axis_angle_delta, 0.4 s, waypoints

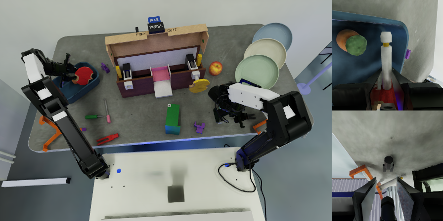R 217 -344 58, 4 -69 -72, 100 5 1, 33. L 487 453 82, 41 -55 -73, 60 -44 67, 16. Camera -150 31 819, 47 -1 -88, -5 -100 -1

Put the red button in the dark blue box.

right gripper: 3.4
left position: 0.4 -0.2 -1.6; rotation: -0.59 -0.77 -0.23 2.2; gripper: 0.0
